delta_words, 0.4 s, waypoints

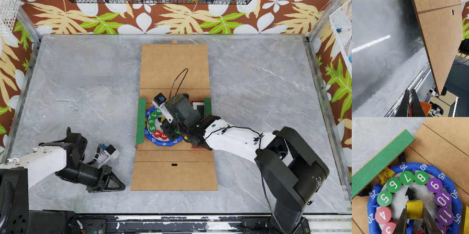R -26 804 348, -44 78 45, 72 1 69, 21. L -167 814 128, 79 57 -22, 59 -81 0, 0. Camera 854, 0 91 41, 100 0 0

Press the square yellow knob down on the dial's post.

R right 1 down 9 tipnear 1 cw 1 tipright 1 close 21 L up 1 tipaway 0
